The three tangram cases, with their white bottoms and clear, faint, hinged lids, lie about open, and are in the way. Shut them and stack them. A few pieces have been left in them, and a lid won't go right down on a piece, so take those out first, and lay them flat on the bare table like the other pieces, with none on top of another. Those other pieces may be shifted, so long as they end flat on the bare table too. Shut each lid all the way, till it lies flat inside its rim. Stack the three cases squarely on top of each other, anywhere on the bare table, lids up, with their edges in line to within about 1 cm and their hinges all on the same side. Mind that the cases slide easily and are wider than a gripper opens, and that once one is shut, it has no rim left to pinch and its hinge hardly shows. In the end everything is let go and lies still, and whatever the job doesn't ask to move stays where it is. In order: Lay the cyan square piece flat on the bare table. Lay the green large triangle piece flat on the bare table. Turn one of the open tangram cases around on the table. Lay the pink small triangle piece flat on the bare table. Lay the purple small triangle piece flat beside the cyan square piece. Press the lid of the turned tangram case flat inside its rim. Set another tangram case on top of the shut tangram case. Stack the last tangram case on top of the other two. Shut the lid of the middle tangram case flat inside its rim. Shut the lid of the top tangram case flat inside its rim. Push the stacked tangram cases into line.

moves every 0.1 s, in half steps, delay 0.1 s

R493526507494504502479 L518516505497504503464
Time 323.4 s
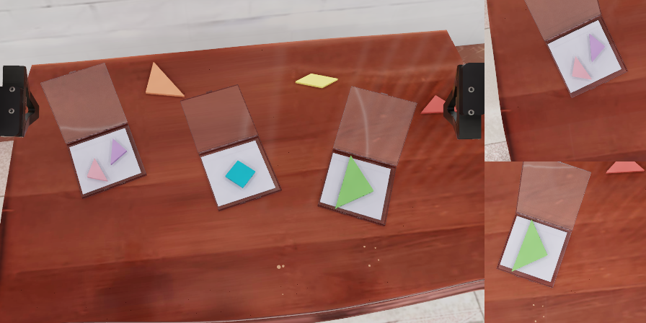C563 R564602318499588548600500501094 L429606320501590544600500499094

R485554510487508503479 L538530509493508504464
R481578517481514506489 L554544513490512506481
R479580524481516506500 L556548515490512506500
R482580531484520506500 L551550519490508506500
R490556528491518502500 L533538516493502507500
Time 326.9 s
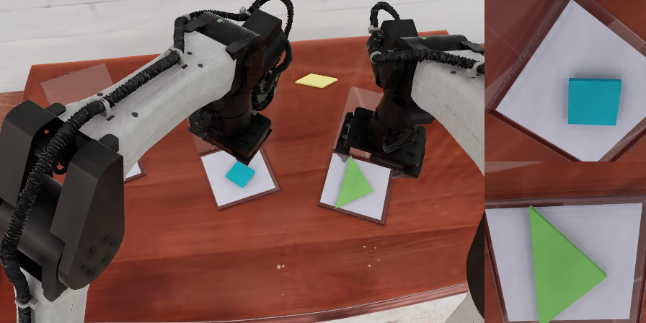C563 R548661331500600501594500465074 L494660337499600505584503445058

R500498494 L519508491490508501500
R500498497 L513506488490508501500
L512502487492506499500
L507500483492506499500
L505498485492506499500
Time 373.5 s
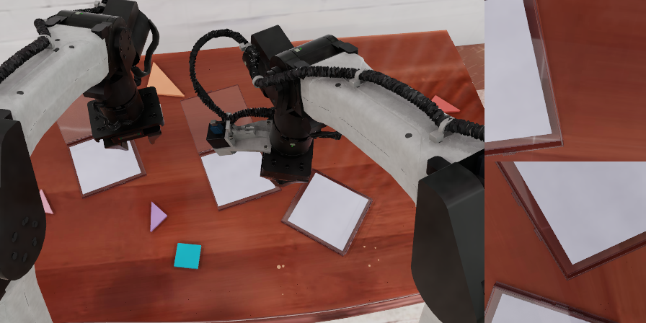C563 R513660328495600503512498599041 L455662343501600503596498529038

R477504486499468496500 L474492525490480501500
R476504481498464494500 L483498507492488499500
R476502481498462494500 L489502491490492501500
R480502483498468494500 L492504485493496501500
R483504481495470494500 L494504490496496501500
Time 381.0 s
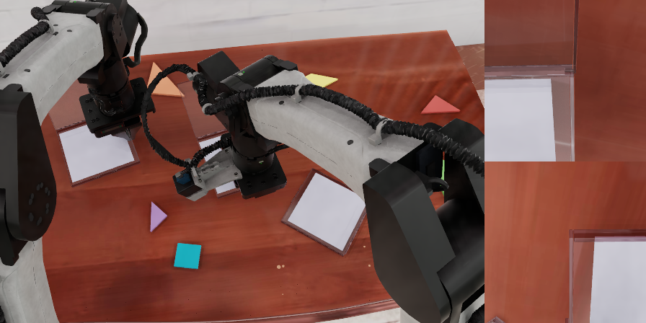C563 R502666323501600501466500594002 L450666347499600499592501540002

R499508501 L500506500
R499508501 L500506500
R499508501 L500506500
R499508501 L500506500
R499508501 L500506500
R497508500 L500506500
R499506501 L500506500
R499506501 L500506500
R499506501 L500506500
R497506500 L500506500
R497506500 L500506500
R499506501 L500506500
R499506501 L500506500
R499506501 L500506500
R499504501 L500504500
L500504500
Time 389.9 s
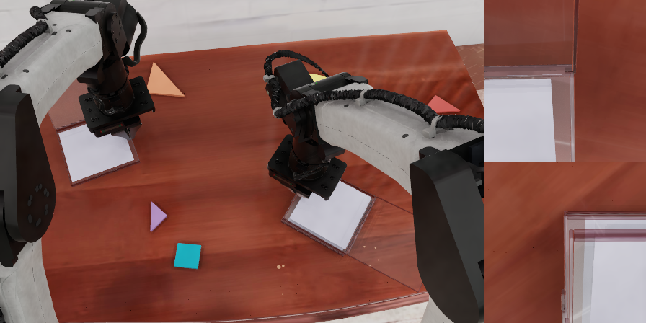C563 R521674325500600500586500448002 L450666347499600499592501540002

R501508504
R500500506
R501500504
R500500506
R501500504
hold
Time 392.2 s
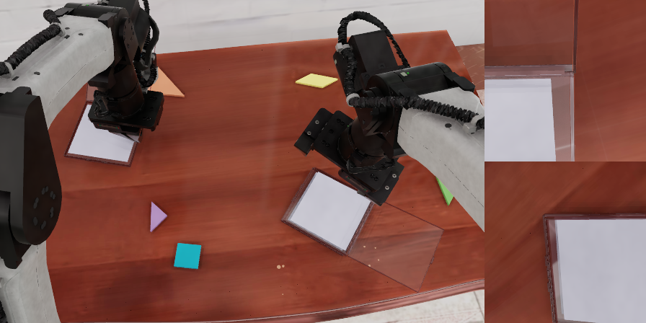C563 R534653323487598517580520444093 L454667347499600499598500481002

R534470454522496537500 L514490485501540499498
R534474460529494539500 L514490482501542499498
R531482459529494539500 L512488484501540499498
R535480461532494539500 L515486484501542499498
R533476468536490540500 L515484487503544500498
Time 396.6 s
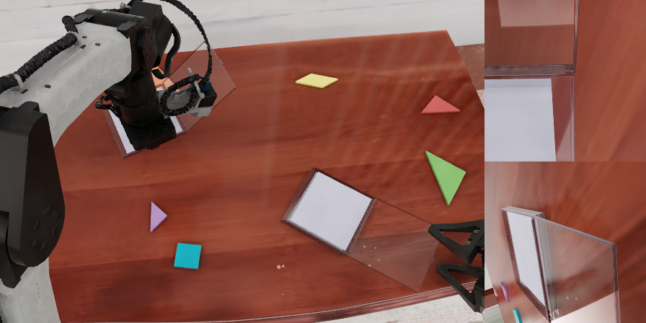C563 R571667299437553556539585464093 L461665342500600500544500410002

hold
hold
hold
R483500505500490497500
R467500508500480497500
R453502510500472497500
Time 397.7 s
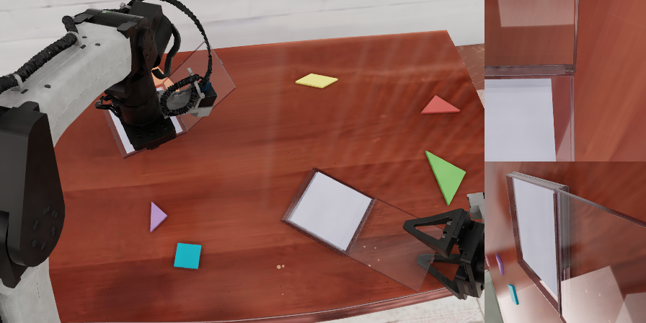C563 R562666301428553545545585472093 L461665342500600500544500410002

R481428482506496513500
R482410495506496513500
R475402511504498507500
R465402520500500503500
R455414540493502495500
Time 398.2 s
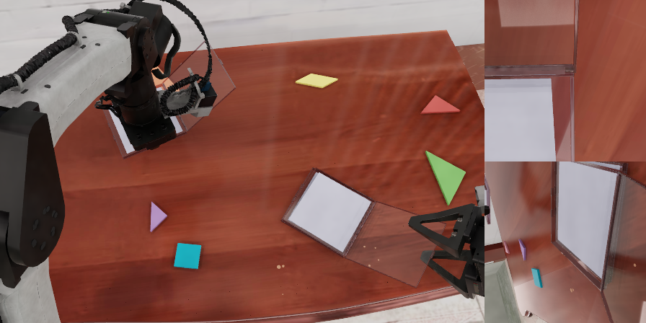C563 R559653299426550544545586477093 L461665342500600500544500410002

R457424560484506490500
R454446572478510487500
R458464580477516480500
R482488564483518481500
R486504569485520474500
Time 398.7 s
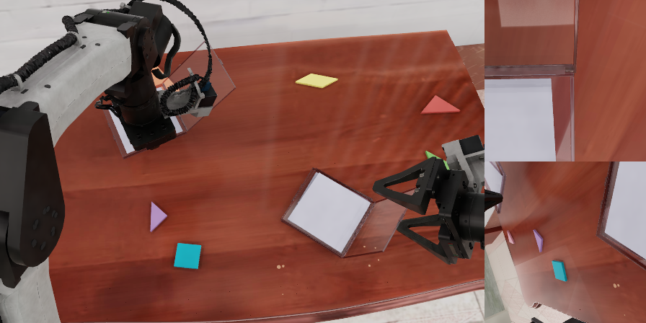C563 R544640306427560534553580473093 L461665342500600500544500410002

R482516580485520465500
R479514579491516465500
R479520585495518461500
R479532588497520460500
R476536588497518460500
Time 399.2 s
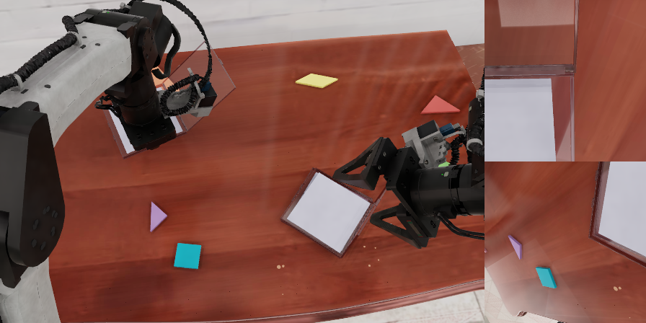C563 R535644310438575524565566462093 L461665342500600500544500410002

R473546588497518460500
R475550589498518459500
R476548585504518462500
R473552585505518463500
R472556586505518463500
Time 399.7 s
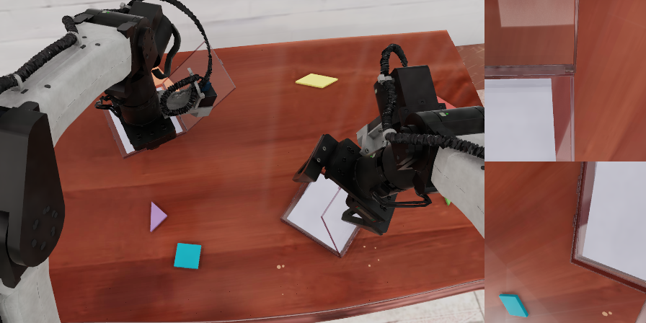C563 R525654314456589512578544455093 L461665342500600500544500410002

R469554586506516465500
R473550585510514472500
R484544578514514480500
R488536574517514483500
R487530570518512487500
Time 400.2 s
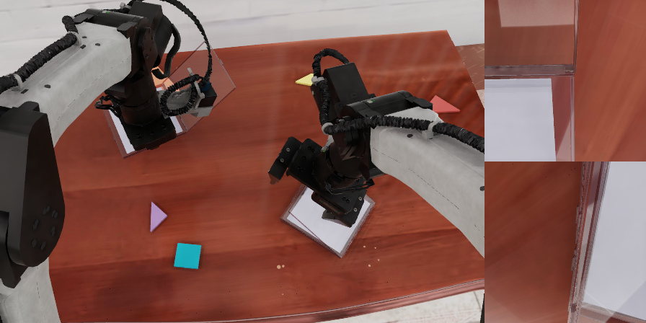C563 R520665319471596505583528452093 L461665342500600500544500410002

R484524567518510490500
R487522564519510494500
R489520563519508494500
R489522560519508494500
R489524557517508493500
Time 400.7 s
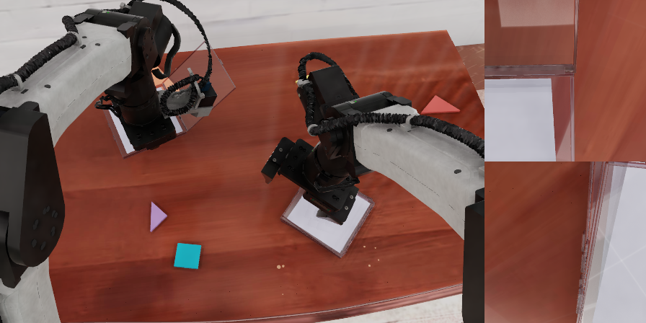C563 R518669321474596505584525451093 L461665342500600500544500410002

R488524556516508494500
R489520555516508494500
R492516552517508495500
R492510552517506495500
R494508551517506495500
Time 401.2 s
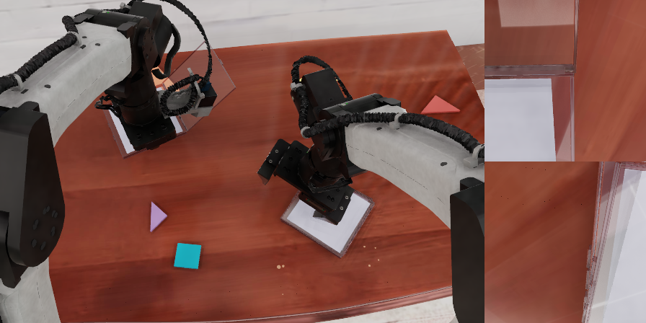C563 R517671322475597505584524451093 L461665342500600500544500410002

R495508549517506495500
R495508549517506495500
R494506545516506497500
R493506541514504498500
R495506534513502499500
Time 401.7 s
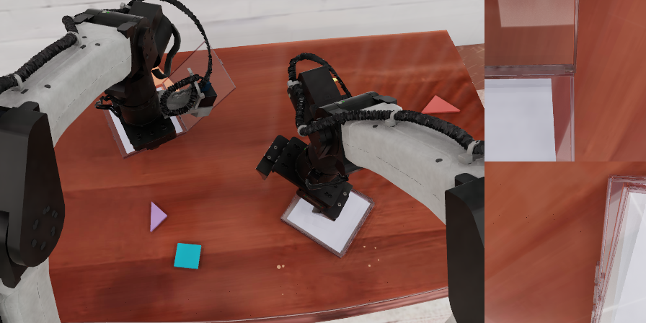C563 R517672324478597507583523450093 L461665342500600500544500410002

R496506525511500501500
R496506522510500502500
R496506520508500503500
R496506517507500502500
R496506514505500503500
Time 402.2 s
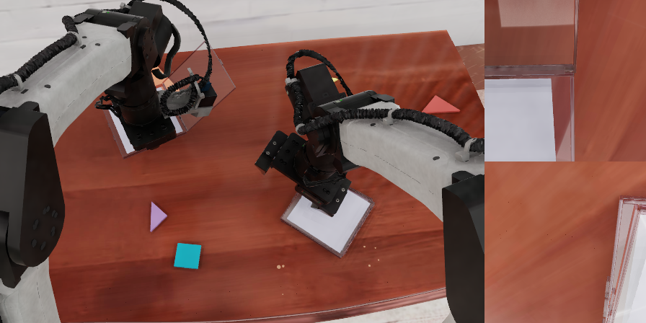C563 R517672326478597510583524449093 L461665342500600500544500410002

R496506514
R496506514
R498478513505500503500
R499450511507500502500
R520432498508502503500
R542422481510502505500
R562418459510504505500
R577424448510504505500 L512500495500504500498
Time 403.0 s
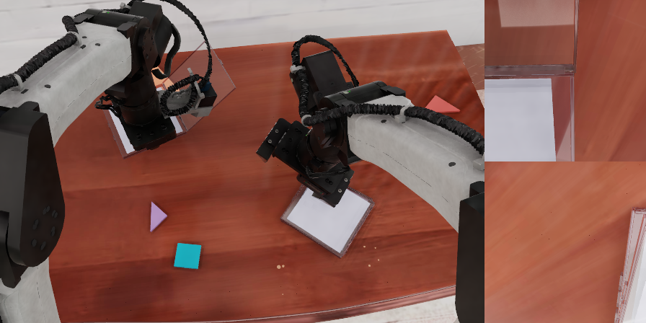C563 R519664329477596517581529450093 L461665342500600500544500410002

R578442434507502505500 L522500491500508500498
R577456427502498506500 L532500485499514501498
R555472435500496506500 L531498486501514501498
R549468438501494507500 L538498483501518501498
R547466435502492509500 L544496477501524501498
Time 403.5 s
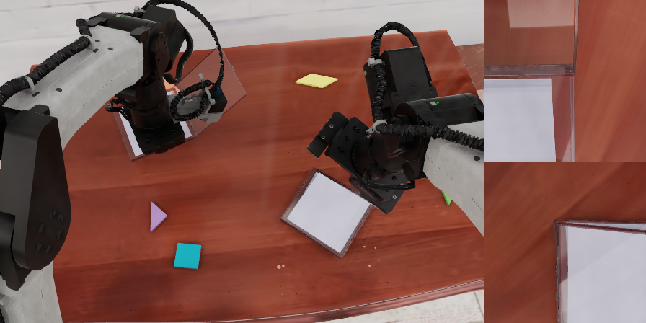C563 R534653324479594527577533446093 L465666340499600498540499408002

R553458430505494512500 L554492476503528500498
R541466437504494510500 L545488482504524499498
R535468437502492511500 L545486482507526499498
R537470436501490513500 L546482483507528499498
R545464431505492514500 L558480481509532498498
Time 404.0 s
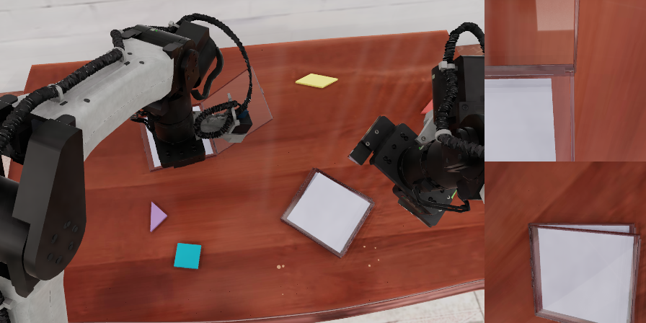C563 R547645318478592533575537445093 L474668334498600495527496404002

R531466438506490513500 L550476488510526496498
R523460442509488513500 L550476488510526496498
R525456443510488515500 L549476486510526496498
R538446443513490515500 L559476482509532495498
R523446456515488514500 L550476488509526495498
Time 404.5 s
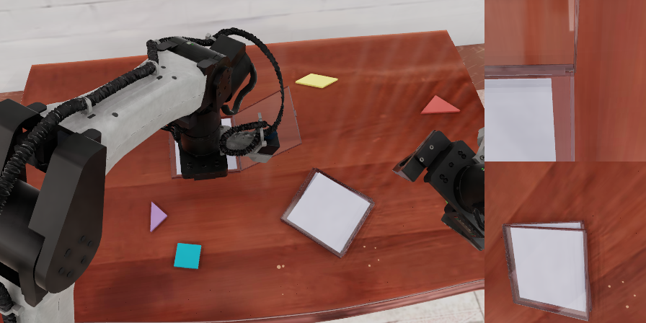C563 R560640310477590536571541442093 L484668329497600495511496401002

R512444460516486512500 L558474484509530495498
R510444460518484514500 L568474480509534495498
R507450462516486512500 L565474483509532495498
R493460474515486511500 L576474481509536495498
R473476484511484512500 L579474484509538495498
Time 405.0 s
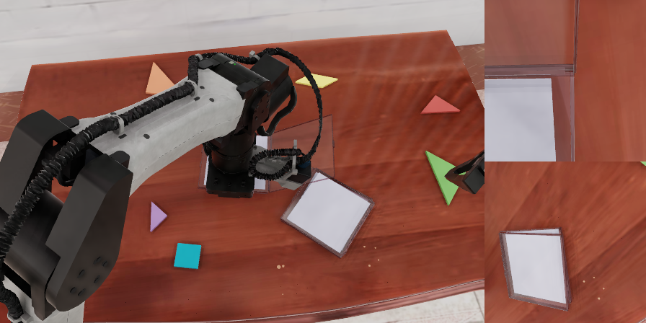C563 R571633304476588542569545443093 L495668322497600496491496400002

R467482489508486512500 L570476489507532493498
R469482492508490512500 L572480479504536496498
R473482494509492510500 L572484476503538497498
R476482494509494510500 L566482481503534497498
R478482496508494509500 L565482477503532497498
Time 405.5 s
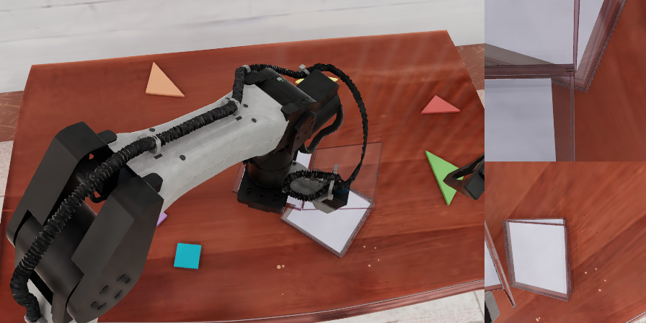C563 R569632303472587541570548447093 L508667318498600498470498405002

R485484498507496505500 L555482481501528499498
R490488498505498503500 L551482482501526499498
R496492498 L545482484501524499498
L532482488501520499498
L527482492501516499498
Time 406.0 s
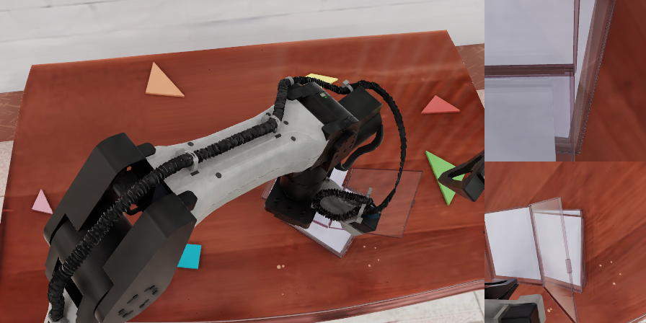C563 R566630302468584543570552450093 L518667313498600499456498410002

L526482493503514497498
L527484495503514497498
L529484493503514497498
L529482496503514497498
L527482495503514497498
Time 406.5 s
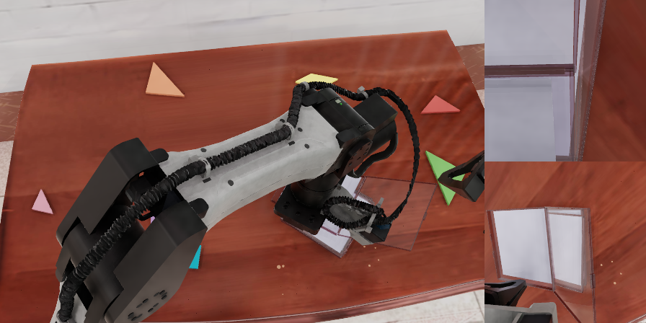C563 R566630302468584543570552450093 L521667311498600499450498413002

L523482496501512499498
L519484497501510499498
L513484499501508499498
L508484501501506499498
L508484501
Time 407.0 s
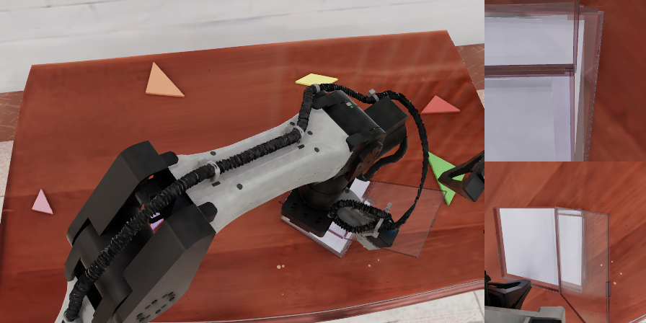C563 R566630302468584543570552450093 L523666310498600499447498415002

L510484502
L508486501
L506492500
hold
hold
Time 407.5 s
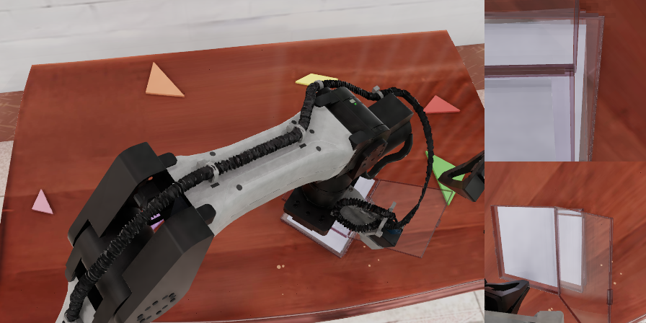C563 R566630302468584543570552450093 L525665311499600499445499417002

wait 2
L502514490
L505524482
L504530478
L501536480
L502534487503494497498
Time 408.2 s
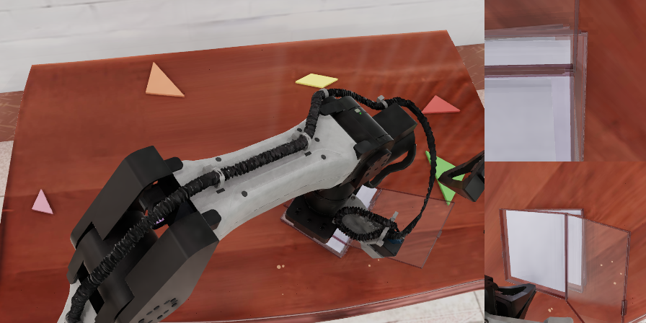C563 R566630302468584543570552450093 L525667308498600498443497418002

L503528495504492496498
L504522499504492496498
L504518502504494496498
L503522503504494496498
L499526501503494497498
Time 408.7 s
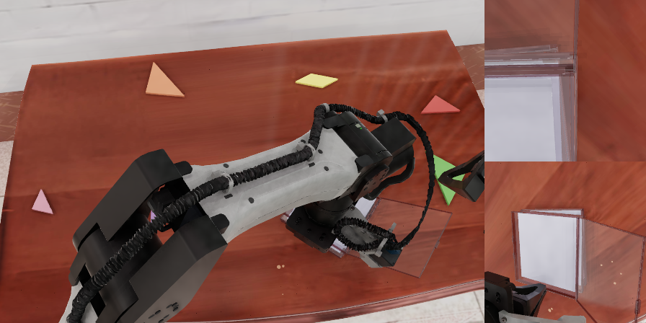C563 R566630302468584543570552450093 L525670306498600499443498418002

L497526500503494497498
L499520501503494497498
L499514501503494497498
L500512503503494497498
L499510501501494499498
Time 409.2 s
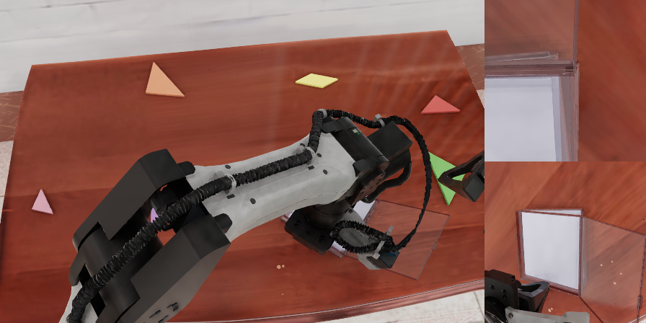C563 R566630302468584543570552450093 L525672306499600499442498418002

L497510500501494499498
L497508500501494499498
L499504501
hold
L497498500
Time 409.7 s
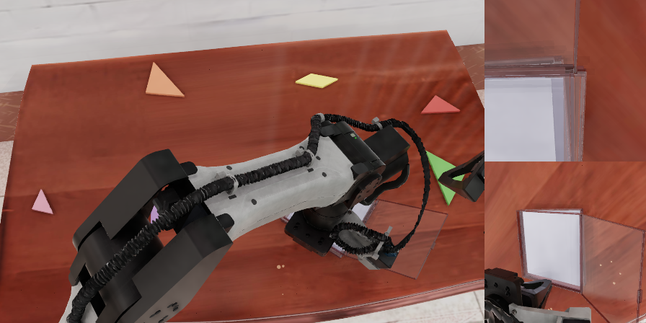C563 R566630302468584543570552450093 L526674306499600500444499417002

L497498500
L496498498501498501518
L496498498501498501518
L497496500500500500514
L500496503
L500496503
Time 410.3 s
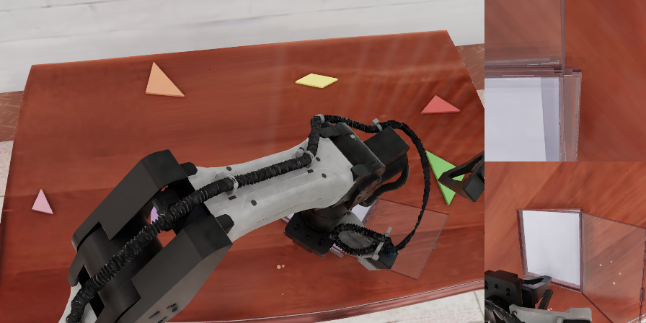C563 R566630302468584543570552450093 L525674306499600499445499416019

L500496503
L500496503
L500496503
L500470503
L497444503
L472432501501502499540
L446422502501502499540
L438422502503502497540
R500506500503500503500 L416444502501502501535
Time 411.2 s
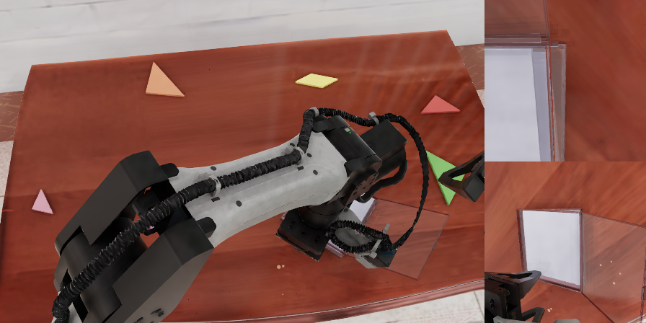C563 R566630302468584543570552450093 L522668306500600500446500416064

R501512499505500509500 L408470498498504504525
R500518497506500513500 L400486495497506505508
R493518498505496514500 L431486500500506503500
R485528498507492523500 L439480506503506497500
R482532497510492529500 L439478509504508496500
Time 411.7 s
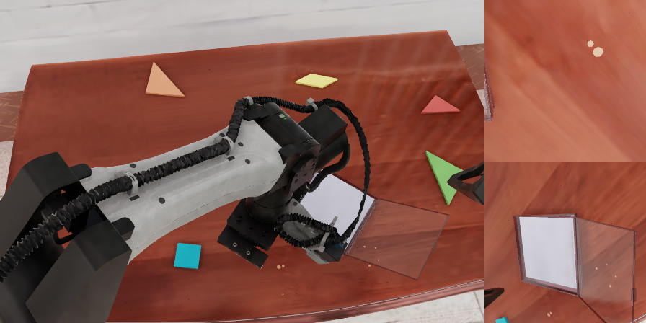C563 R569631301468583545567554448093 L505665305497600498447497415093

R480540496512492535500 L420480506504508496500
R479528500514490528500 L440480510504506496500
R479526503518490529500 L443480511506508495500
R480526502519490531500 L439484509504508496500
R482534500520492535500 L420486504503508497500
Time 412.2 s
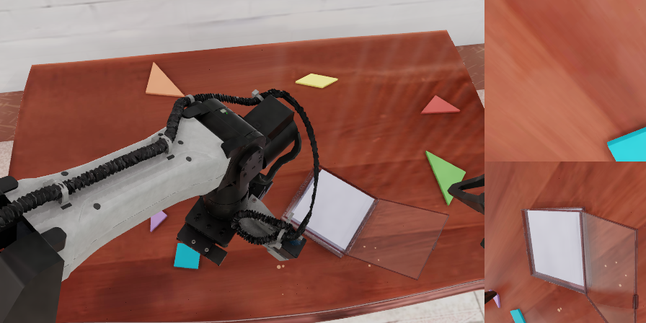C563 R569636300457577548559564450093 L491663305498600498447498415093

R480526502518492529500 L440484508504508499500
R476528503518492527500 L443484508506510498500
R476528503518492524500 L442486506504510499500
R477536501517494525500 L435488502501508499500
R481532503517496522500 L440486508503506497500
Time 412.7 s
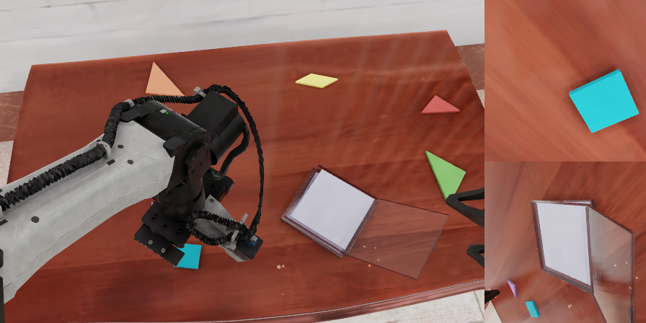C563 R569643299446567551550574455093 L477662305499600499447498415093

R481520506515496516500 L461488505501510499500
R483518507513498512500 L469490501501510499500
R481518506512498511500 L473490500501510499500
R480522504509498510500 L472490498501508499500
R480522504508498512500 L476488500501506499500
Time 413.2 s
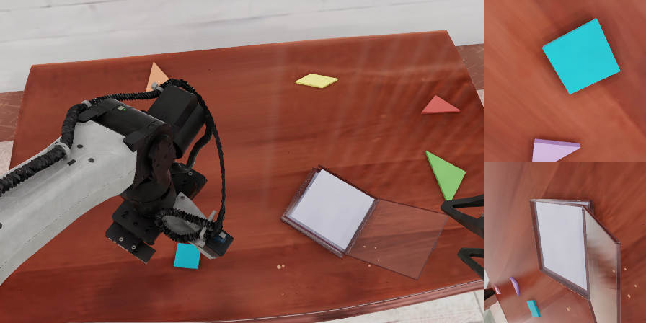C563 R569648300443563552547578458093 L469662306499600499447499415093

R480518504508500512500 L479488500501506499500
R480518504508500512500 L480490499
R479518503508500512500 L480490499
R479516503506500510500 L480490499
R479512503505500512500 L486490499
